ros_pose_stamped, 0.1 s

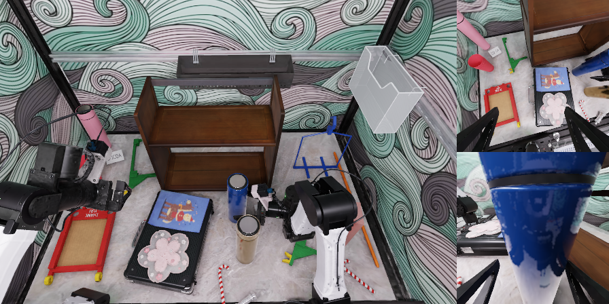R 315 -88 97, 18 98 -5, 98 -18 -3, 99. L 236 245 323, 61 -14 -78, -23 -97 -1, 99. Camera -127 -54 880, 65 0 -76, -1 -100 -1
right_pose: {position: {x: 0.3153, y: -0.0879, z: 0.0969}, orientation: {x: -0.563, y: -0.453, z: -0.523, w: 0.451}}
right_gripper: {position: 0.0988}
left_pose: {position: {x: 0.2364, y: 0.2454, z: 0.3232}, orientation: {x: 0.937, y: -0.112, z: 0.328, w: 0.035}}
left_gripper: {position: 0.0988}

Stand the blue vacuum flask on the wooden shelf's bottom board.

right_pose: {position: {x: 0.3216, y: -0.0849, z: 0.0995}, orientation: {x: -0.563, y: -0.451, z: -0.534, w: 0.442}}
left_pose: {position: {x: 0.2362, y: 0.2454, z: 0.3230}, orientation: {x: 0.938, y: -0.112, z: 0.328, w: 0.035}}
